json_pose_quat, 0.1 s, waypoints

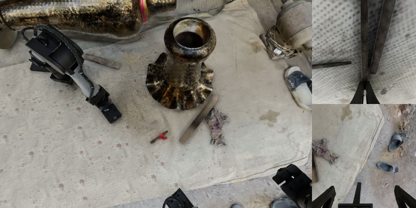R 282 -360 306, 44 -1 -90, 1 -100 1, 92. L -78 537 13, 0 0 -100, 63 -78 0, 6. Camera 2 -93 841, 23 28 -93, 78 -62 0
{"right": {"position": [0.282, -0.360, 0.306], "rotation": [0.004, 0.974, 0.006, 0.225], "gripper": 0.092}, "left": {"position": [-0.078, 0.537, 0.013], "rotation": [0.000, 0.942, 0.335, 0.000], "gripper": 0.006}}

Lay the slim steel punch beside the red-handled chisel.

{"right": {"rotation": [0.003, 0.974, 0.001, 0.226], "gripper": 0.093}, "left": {"position": [-0.074, 0.533, 0.023], "rotation": [0.003, 0.943, 0.334, -0.002], "gripper": 0.000}}
